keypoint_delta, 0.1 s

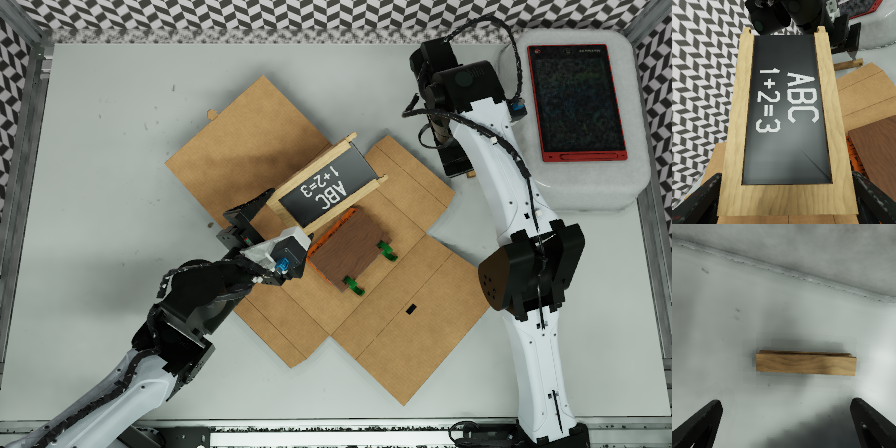R 219 803 353, 30 94 14, 27 6 -96, 91. L -65 688 185, 57 24 78, 60 53 -60, 84. Camera 851, 1 97 25, 100 -1 0

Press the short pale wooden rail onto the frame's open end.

R510506497513504494510493484 L500500500490492510509508491
